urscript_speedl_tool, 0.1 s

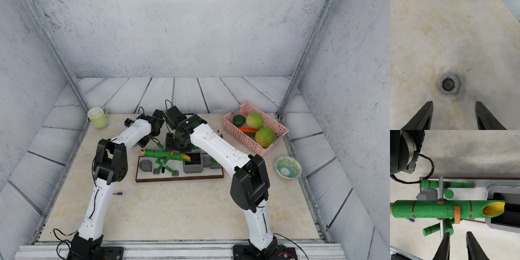R -90 696 490, -32 91 27, 95 32 7, 20. L -295 825 646, -59 74 33, 43 -6 90, 54. Camera 881, 0 76 65, 100 0 0

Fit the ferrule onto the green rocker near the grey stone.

speedl(in_tool([0.000, 0.000, 0.000, 0.00, 0.00, 0.00]), a=5) # right
rq_move(201) # right
speedl(in_tool([-0.003, -0.001, -0.003, 0.00, 0.00, 0.00]), a=5) # left
rq_move(105) # left
